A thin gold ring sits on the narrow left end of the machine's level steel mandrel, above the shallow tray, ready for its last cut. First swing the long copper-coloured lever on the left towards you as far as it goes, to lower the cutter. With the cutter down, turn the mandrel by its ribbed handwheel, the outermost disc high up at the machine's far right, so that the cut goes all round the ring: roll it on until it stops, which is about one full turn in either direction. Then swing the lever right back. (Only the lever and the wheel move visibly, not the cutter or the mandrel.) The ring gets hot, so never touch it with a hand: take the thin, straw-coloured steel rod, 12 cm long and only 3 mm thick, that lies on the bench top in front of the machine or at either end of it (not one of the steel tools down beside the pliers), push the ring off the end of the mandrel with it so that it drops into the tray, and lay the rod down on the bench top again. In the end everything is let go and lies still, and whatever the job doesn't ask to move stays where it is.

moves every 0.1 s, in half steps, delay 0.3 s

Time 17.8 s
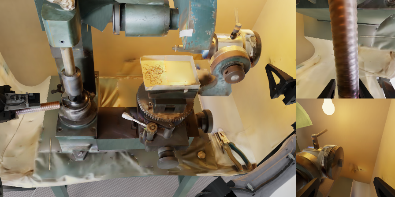C552 R590604363468498595595499532091 L413681366516593534518531407035

R516520504495508505500 L505478505513494496500
R516520504495508505500 L504476501513492496500
R516520504495508505500 L504476501514490498500
R513520506495506505500 L501480506512492498500
R513520506495506505500 L500486512510496498500
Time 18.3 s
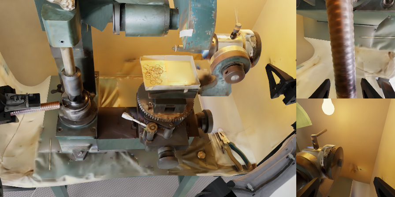C552 R590604364468498595595499532091 L414680365517593534518531407053

R514518504495506503500 L497486518510498500500
R512518504497506504500 L497488518510498500500
R512518504497506504500 L497488518510500500500
R512516504497504504500 L497488518510500500500
R510508503 L497488518510500500500
